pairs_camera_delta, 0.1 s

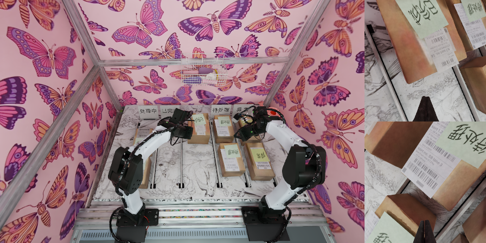R 313 83 891, -47 32 82, 75 -34 56, 0. L 40 69 872, 46 18 87, 87 13 -48, 0. Camera 887, -1 -62 -78

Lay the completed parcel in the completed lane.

R: position x=-27 y=-22 z=+11 rotation rx=+2.4 ry=-1.4 rz=+1.5 | L: position x=-21 y=-18 z=+9 rotation rx=+2.9 ry=+4.1 rz=+4.3
